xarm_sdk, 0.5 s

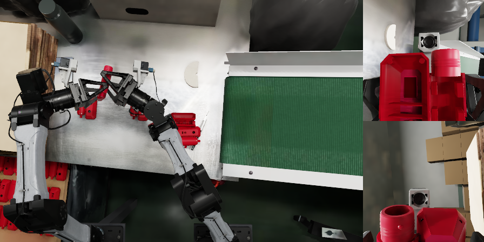R 513 147 253, 49 84 21, -5 27 -96, 94. L 483 155 254, 35 -87 -36, 3 -37 93, 71. Camera 286 -92 1083, 12 1 -99, 0 -100 -1
right.set_servo_cartesian([513.2, 147.3, 252.6, -77.4, 10.3, -27.9])
right.set_gripper_position(845)
left.set_servo_cartesian([483.2, 154.7, 254.3, 111.0, -5.8, 19.7])
left.set_gripper_position(634)

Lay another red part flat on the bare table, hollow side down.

right.set_servo_cartesian([519.8, 146.1, 252.4, -78.1, 10.0, -29.6])
right.set_gripper_position(850)
left.set_servo_cartesian([483.2, 154.5, 254.6, 110.9, -5.8, 19.6])
left.set_gripper_position(535)
